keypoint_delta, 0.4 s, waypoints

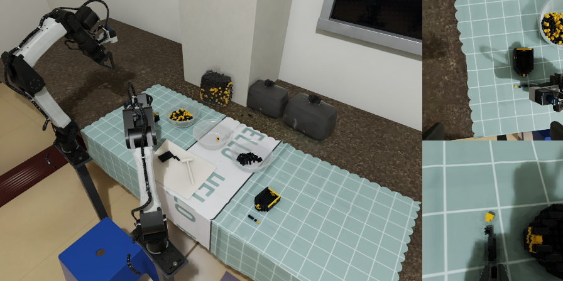R -345 893 1034, -42 74 52, 71 -8 70, 6. L -443 611 1126, 33 89 31, 71 -2 -70, 94. Camera 921, 0 69 73, 100 0 0

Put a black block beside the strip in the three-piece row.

R502519497503502499496503493 L500500500500500500500500500
